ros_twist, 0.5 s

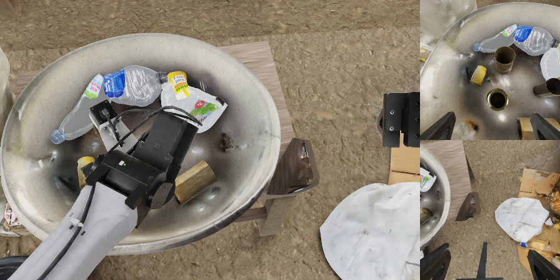R 278 -258 377, 47 -2 -88, -2 -100 1, 92. L 287 198 236, 55 48 -68, 60 -80 -8, 88. Camera -2 20 863, 46 3 -89, 2 -100 -2

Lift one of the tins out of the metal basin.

right_twist: {linear: {x: 0.000, y: 0.000, z: 0.000}, angular: {x: 0.00, y: 0.00, z: 0.00}}
right_gripper: {position: 0.092}
left_twist: {linear: {x: 0.015, y: -0.035, z: -0.120}, angular: {x: 0.14, y: -0.19, z: 0.43}}
left_gripper: {position: 0.087}
